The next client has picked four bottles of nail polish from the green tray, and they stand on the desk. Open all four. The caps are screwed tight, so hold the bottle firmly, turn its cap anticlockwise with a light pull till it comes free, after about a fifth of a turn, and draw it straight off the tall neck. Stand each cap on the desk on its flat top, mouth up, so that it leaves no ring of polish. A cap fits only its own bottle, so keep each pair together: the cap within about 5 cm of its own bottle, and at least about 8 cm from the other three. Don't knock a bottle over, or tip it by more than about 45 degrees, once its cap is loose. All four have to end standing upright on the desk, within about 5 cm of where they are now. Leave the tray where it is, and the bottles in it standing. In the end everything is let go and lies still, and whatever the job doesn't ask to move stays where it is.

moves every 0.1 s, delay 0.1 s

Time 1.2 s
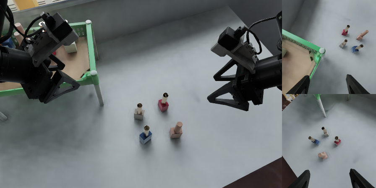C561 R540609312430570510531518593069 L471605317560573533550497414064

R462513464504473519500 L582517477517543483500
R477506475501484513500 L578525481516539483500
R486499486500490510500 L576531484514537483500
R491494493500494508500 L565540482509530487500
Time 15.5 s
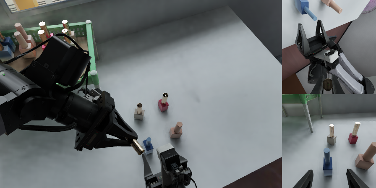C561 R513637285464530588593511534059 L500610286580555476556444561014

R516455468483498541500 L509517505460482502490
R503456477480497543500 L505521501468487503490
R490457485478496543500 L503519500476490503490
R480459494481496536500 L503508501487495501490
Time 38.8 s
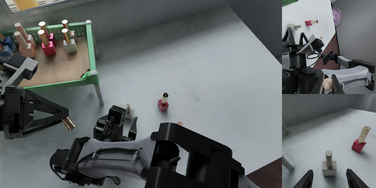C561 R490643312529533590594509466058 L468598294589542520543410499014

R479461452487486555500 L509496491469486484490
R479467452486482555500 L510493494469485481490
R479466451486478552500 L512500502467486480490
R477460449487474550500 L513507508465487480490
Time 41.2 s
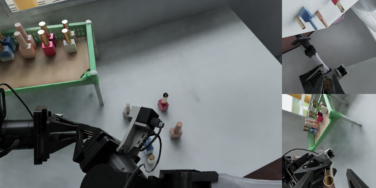C561 R478607288444541572551585492058 L476612291596525513504441581014

R501496500 L500498501
R502497500
R501497500
R501498500
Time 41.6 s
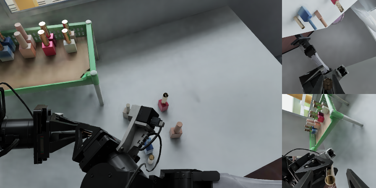C561 R478606288444540572550586492058 L476611291596525513504441580014

hold
hold
hold
R501502500
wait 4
R501501500500500500460
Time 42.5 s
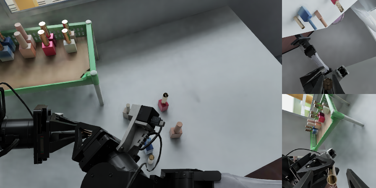C561 R478606288444540573550586492058 L476611291596525513504441580014

R501501500500500500460
R501501500500500500460
R501501500500500500480
R500499500500500501486
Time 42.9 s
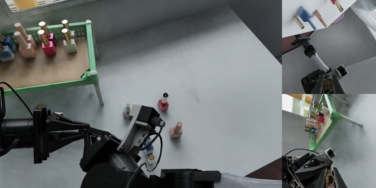C561 R478606288444540573551586492014 L476611291596525513504440580014

R500499500500500501486
R500499500500500501486
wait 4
R508509496498498493490 L495504490499503501540
R516519492496497486490 L490507480497506501540
R524530496490495473490 L485494491502506503539
R528542500485493460490 L482479506508505504511
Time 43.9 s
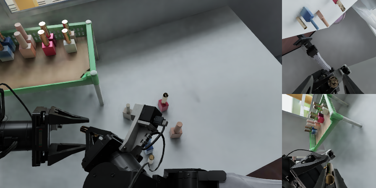C561 R480606288445542572553584491014 L475612290596526512507439579055

R527545510481493451490 L488458522516508506506
R527548516479493446490 L495451528519513507500
R530559516476492440490 L500447531524517508500
R536563513474492436490 L500448533528518508500
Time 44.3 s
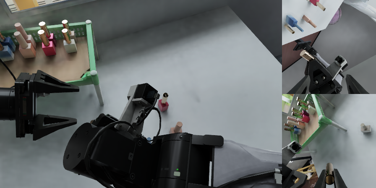C561 R482610297464570562579558481014 L473592303594531511519420557063

R526558516476492443490 L500468535533519508500
R515551520478493451490 L499487539536520509500
R509555521484494466490 L499517540534522509500
R505560521489495478490 L499535542532522509500
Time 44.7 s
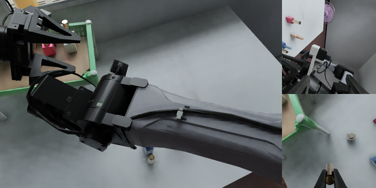C561 R478620308491587549594523477014 L474580319594534507533407513063

R519569514491496482490 L499542536522518507500
R523573511492497485490 L500540532514514505500
R528573505492498484490 L499526517506509503500
R528569501492498485490 L498516506501505502500
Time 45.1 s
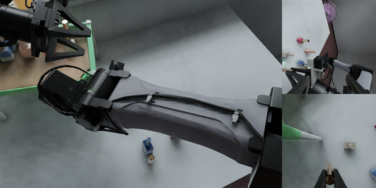C561 R483635314499589545596513476014 L475590333592538501538409486063

R521553497493498487490 L497511497497502501500
R518542494493498488490 L497508497495501501500
R514532493494498489490 L497509497493500501500
R515530492493498489490 L497508497493500500500
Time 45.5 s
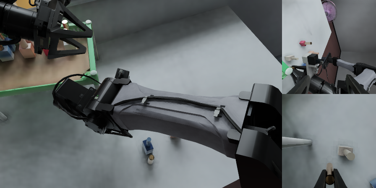C561 R485641315501589545597510476014 L475590333592539500538409482063

R516530492493498489490 L497509498493499500500
R517530491493498488490 L498508499494499500500
R517530491493498488490 L499505499496500500500
R518529491493499488490 L499503499497500500500
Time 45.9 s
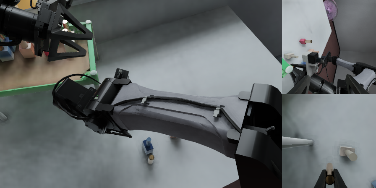C561 R485642315501589545597511477014 L475592332592539498539409485063

R516526492494499489490 L499502500
R513517494495499492490
R510506496497500495490 L499498501
R506500498 L499498501
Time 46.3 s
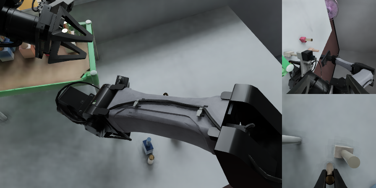C561 R488649313508591540597502478014 L475593332592539497539409488063

R504499498 L499498501
R501498499 L500498501
L500498500
R499498500
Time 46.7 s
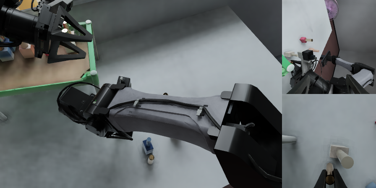C561 R489649313510591539597499478014 L475593332592539497539409488063

R498498501
R498498501
R498498501
R498498501
R498498501
R498498501
R498498501
R499498501500500501540
R499499500500500501540
R505495497499500498540 L500499501
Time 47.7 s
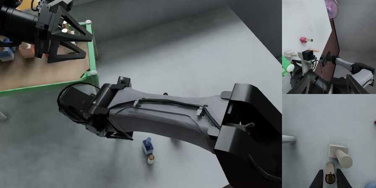C561 R489649313510591539597499478051 L475593332592539497539409488063

R510491493498501495525
R508474486495495495518 L510499508505501502500
R503457480492490496507 L520499513509503503500
R514450473485479499500 L544495516516508504500
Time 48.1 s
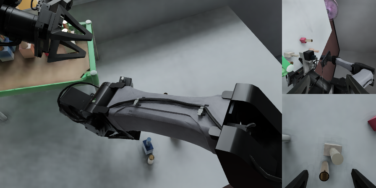C561 R491647311514592535598493479076 L475592333592540498539409485063

R528447466479469500500 L567493517521513504500
R550453456474462500500 L577498511529519503500
R566466450471458500500 L575504506535522502500
R574479447469454500500 L555522507539524502500
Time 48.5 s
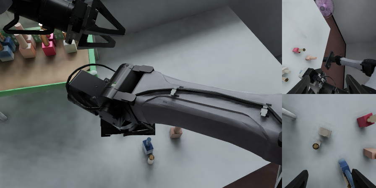C561 R503632302505598519599494510076 L497588332590542490534417456063

R572485444468451503500 L540536510543526501500
R562483448470450510500 L529550511544528501500
R556480451471451517500 L525557509544529500500
R546477454476453525500 L526557503545532499500
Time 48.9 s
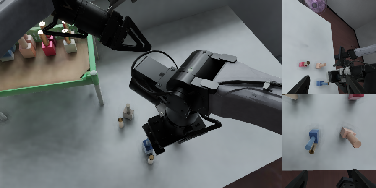C561 R526627290498600491587506548076 L507599334587547483517440422063

R538477453480455531500 L526555499545534498500
R516481460487457537500 L526554497544535496500
R497484470492459542500 L524555495543536495500
R479489482496461546500 L524556495538533495500
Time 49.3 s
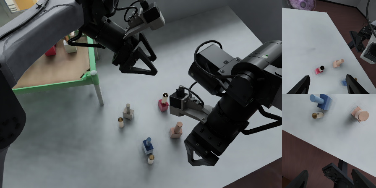C561 R536622282477594473559535573076 L514614332582552475486475404063

R471492490499463548500 L526556496535531495500
R466491498504466550500 L524552493523522497500
R464491505508468552500 L521550489513515499500
R466489511513473553500 L515537491507508500500
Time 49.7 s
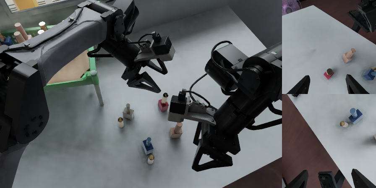C561 R531621282453579461516551584076 L520628330577555468462500407063

R468486514516476554500 L509530492502505502500
R473484516518482552500 L505525495501503502500
R477484518519486550500 L504522496
R485489513514492538500 L504519496
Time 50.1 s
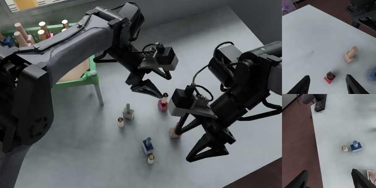C561 R526620288431560459480538590076 L521630329576556467459503409063

R490492509509497527500 L504519496499501503500
R492493503504499518500 L504520495498501503500
R493493500501499513500 L504519496498501503500
R494494499500500510500 L503518495498500503500
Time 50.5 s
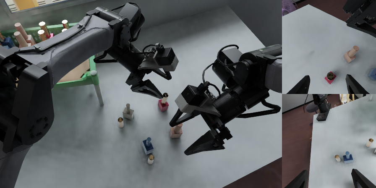C561 R525620290423551461471527592076 L522632329576556467458503409063

R495494499499500508500 L502513496
R495494499499501508500 L501505498
R496494498498501507500 L501499501
R496495498498501506500 L500498501
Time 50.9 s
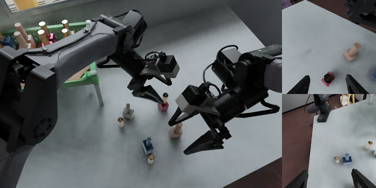C561 R525619290422549461470525592076 L522636328575557466458502409063

R497496499498501504500 L500498501
R498497500499500503500 L500498500
hold
L500498500
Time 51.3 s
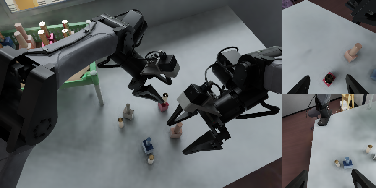C561 R524618290420545461469525592076 L522636328575557467458501409063

hold
hold
hold
hold
L503504502502500498482
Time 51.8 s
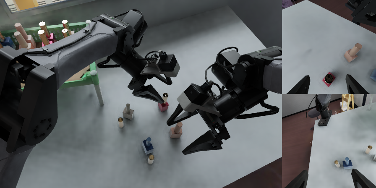C561 R524618290420545461469525592076 L522636328575557467459501409063

L506510504503500498482
L505517500501500499491
L505520496499501500500
L503518495
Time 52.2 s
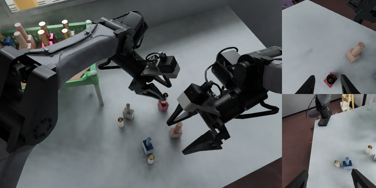C561 R524618290420545461469525592076 L523638328575557467459503409046

L502514496
L501510498
L501508498
L501507498
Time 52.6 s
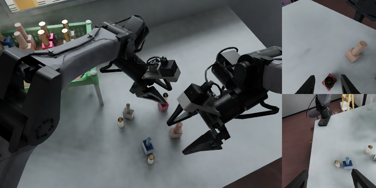C561 R524618290420545461469525592076 L524640327575557467458502409046

L500507498
L500507498
L500505498
L500502499
